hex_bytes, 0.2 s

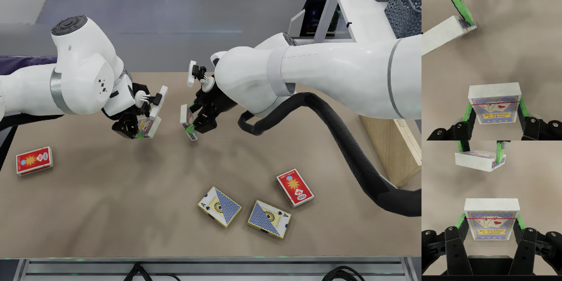R -57 698 514, -67 74 -1, 0 1 100, 61. L -178 706 498, 24 97 4, -34 12 -93, 61. Camera 778, 0 84 54, 100 0 0

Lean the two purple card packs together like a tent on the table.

800800800800800800C3E89876C80B83E9816FFC3D
